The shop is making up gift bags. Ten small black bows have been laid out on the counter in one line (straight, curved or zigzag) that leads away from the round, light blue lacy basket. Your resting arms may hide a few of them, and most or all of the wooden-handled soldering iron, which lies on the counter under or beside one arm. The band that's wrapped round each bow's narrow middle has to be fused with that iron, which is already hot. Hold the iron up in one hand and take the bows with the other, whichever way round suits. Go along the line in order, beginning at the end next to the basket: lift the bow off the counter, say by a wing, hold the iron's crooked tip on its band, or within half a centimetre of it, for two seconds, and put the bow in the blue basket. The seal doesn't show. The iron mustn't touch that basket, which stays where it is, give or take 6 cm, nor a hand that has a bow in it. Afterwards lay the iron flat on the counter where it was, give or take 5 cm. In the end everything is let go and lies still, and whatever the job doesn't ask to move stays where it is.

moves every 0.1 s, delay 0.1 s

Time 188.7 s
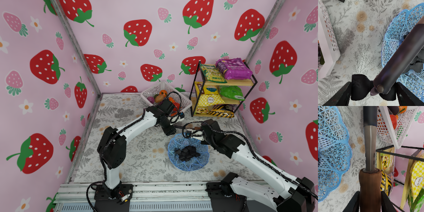C551 R560681349494569572507428569029 L520691358541590514536498407064

hold
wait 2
L495499498
L490499496501501499490
L482499494
L476497493502499498490
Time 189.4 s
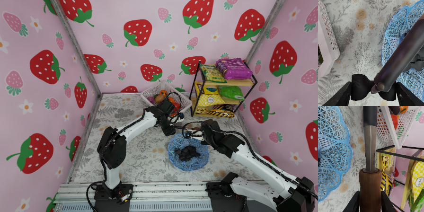C551 R561681348495570571506429570029 L518692357540591513535498406064

R499497502 L482498495503499497490
R498495503502501502490 L490503496502499497490
R498494503502501503490 L502507498
R498494503502501503490 L507508501
R498495503502501503490 L512504503
